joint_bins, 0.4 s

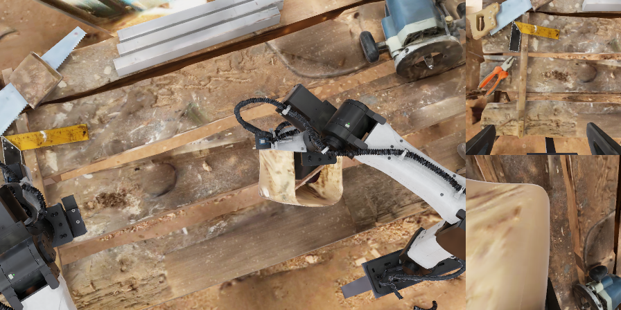R joints 34 92 92 -75 8 -44, 291 -144 212, 29 2 -96, 93 -24 28, 3. L joints 14 77 99 -83 7 11, 280 358 312, 49 0 -87, 1 -100 1, 94. Camera -12 115 1299, 28 -10 -95, -33 -94 0

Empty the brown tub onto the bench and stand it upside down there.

126 131 128 135 125 116 0 128 128 128 128 128 128 255
